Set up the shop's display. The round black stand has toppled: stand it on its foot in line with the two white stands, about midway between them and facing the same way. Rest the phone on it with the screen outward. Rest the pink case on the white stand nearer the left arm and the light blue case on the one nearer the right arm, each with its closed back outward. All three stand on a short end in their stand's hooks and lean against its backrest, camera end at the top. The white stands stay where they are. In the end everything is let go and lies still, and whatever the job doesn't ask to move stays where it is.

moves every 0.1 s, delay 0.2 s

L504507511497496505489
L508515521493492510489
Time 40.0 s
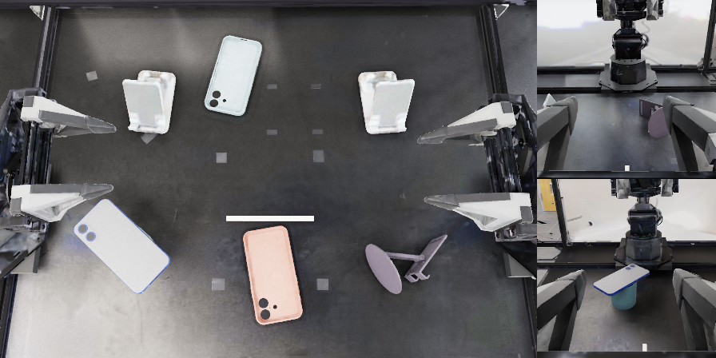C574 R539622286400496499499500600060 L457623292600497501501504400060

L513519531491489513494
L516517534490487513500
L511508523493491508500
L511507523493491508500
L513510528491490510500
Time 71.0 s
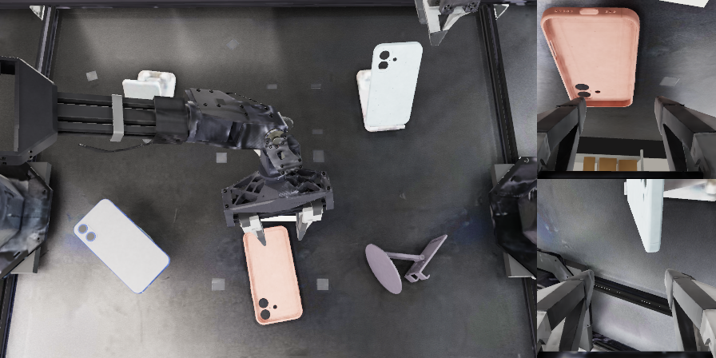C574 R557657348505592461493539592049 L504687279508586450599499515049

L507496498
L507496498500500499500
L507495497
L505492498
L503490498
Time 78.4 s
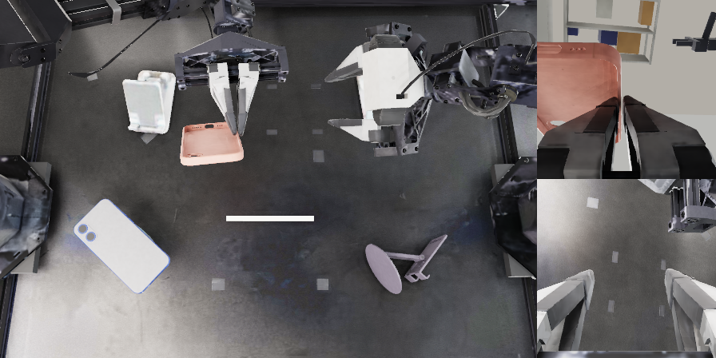C574 R517648317427565522495462592049 L488654310510512401599508511002

R489493480508492520500 L501496502
R490492481507492520500 L501496503
R492491482506491520500 L501497502
R493491482506490520500 L501498501
R494493483506488519500 L501499501
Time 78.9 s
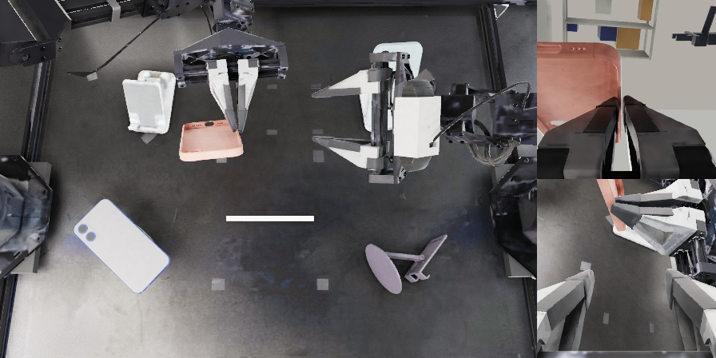C574 R512643310409537521500450587049 L488653311511511401599507511002

R495494484505487518500
R496494486505487516500
R496495487504487515500
R493499487503487512500
R490503488502488509500
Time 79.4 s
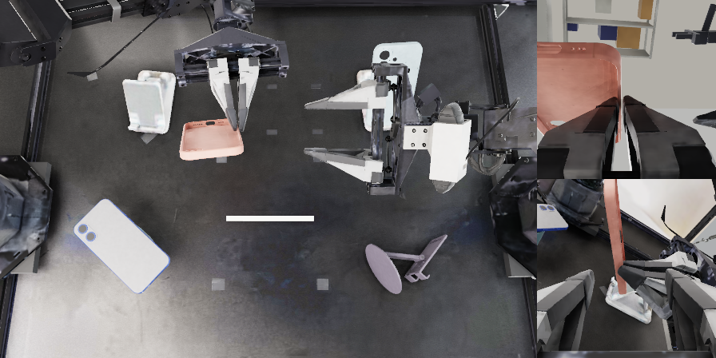C574 R509637303400507506501442582049 L489653311511511401599506511002

R488504492501491506500
R487501495500494504500
R489500498499497503500
R490500498499498502500
R490500498
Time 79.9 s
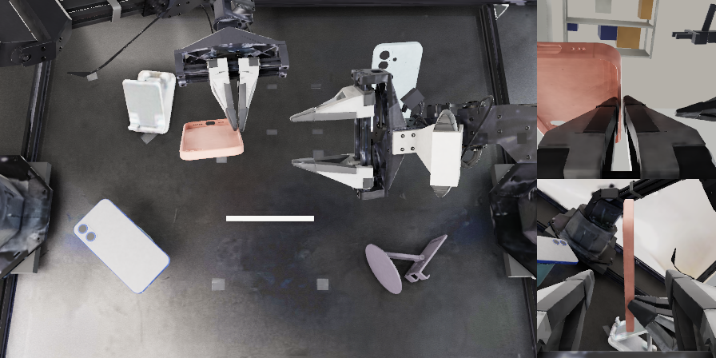C574 R505637299400496493496439579049 L489653311511511401599506511002

R490500497500498502500
R491499496500497502500
R494499495499497502500
R496500495
R498501496
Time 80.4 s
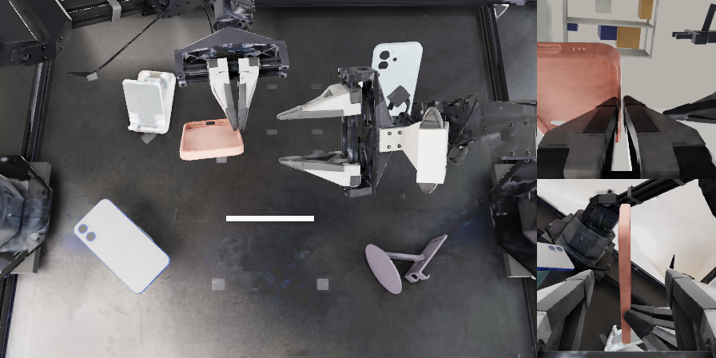C574 R501636300401494491497439579049 L489653311511511401599506511002

R499501496
R499502497
R499501496
R499502496
R499501497
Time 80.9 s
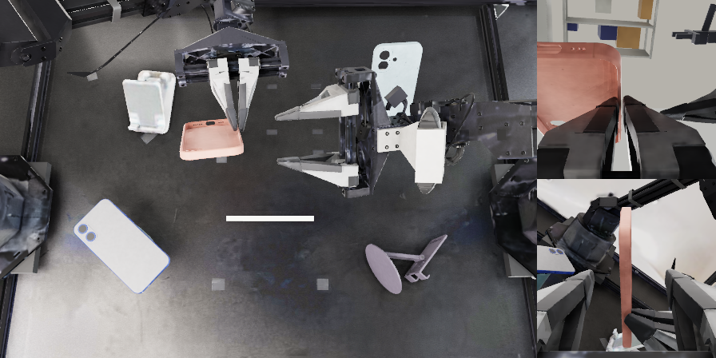C574 R501636299401494491496439579049 L489653311511511401599506511002

hold
hold
hold
R489498497500500500489
R480496495500499500489
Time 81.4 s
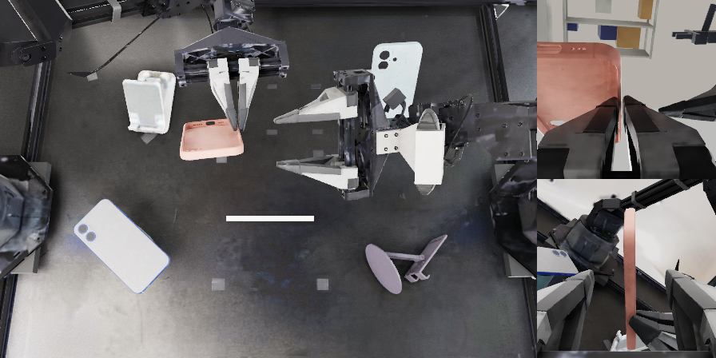C574 R500637298401494490496440580049 L489653311511511401599506511002

R477497494501499500493
R479498496
R483498498
R486499499501499500500
R489499499
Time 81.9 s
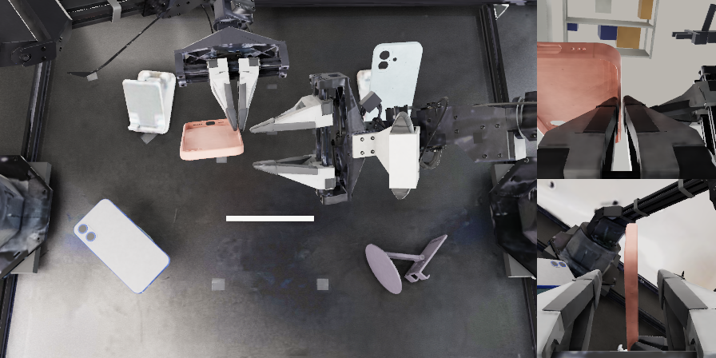C574 R493636297401493488495440580038 L489653311511511401599506511002

R492499499
R493499499
R493498498
R492497499
R493498499
